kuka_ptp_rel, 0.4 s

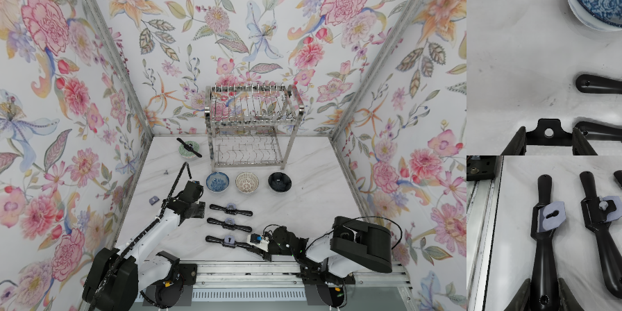R joints 65 90 7 51 -13 -9, 100 -8 13, 15 84 -52, 99 -17 2, 26. L joints -22 66 38 -38 -4 -17, 238 220 69, 40 -8 -91, -9 -99 5, 43. Camera -113 69 887, 62 -1 -78, 0 -100 1

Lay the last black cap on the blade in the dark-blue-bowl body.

R: GRIP(0.0)
L: PTP_REL {A1 -15.08, A2 -8.49, A3 -5.29, A4 0.22, A5 -7.60, A6 -10.20}
L: GRIP(30.7)
